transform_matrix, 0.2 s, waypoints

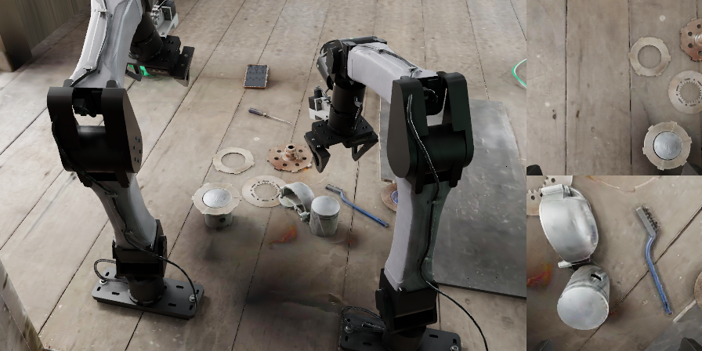R 298 -75 144, 8 3 -100, 60 -80 3, 81. L 279 272 299, 46 0 -89, 0 -100 -1, 92. Camera -506 -101 787, 74 16 -66, 22 -98 0
right matrix: 0.798 0.597 0.084 0.298 0.597 -0.802 0.030 -0.075 0.086 0.026 -0.996 0.144; gripper: 0.081
left matrix: 0.886 0.000 0.464 0.279 -0.002 -1.000 0.005 0.272 0.464 -0.005 -0.886 0.299; gripper: 0.092

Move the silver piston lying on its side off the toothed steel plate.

right matrix: 0.691 0.722 0.029 0.311 0.723 -0.691 0.005 -0.027 0.024 0.017 -1.000 0.115; gripper: 0.080
